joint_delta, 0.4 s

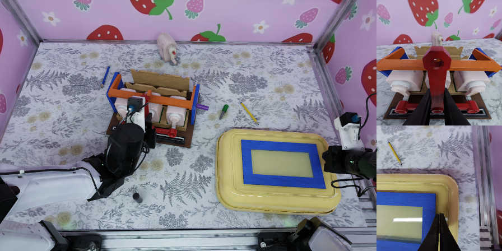R joints -37 62 39 -45 -18 -29, 219 -406 103, 47 3 -88, -6 -100 -6, 0. L joints -44 91 28 39 -31 -12, 340 101 107, 92 -17 -36, -18 -98 0, 20. Camera 0 -3 696, 47 -3 -88, -2 -100 3

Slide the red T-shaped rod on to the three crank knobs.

L499514487552502514480
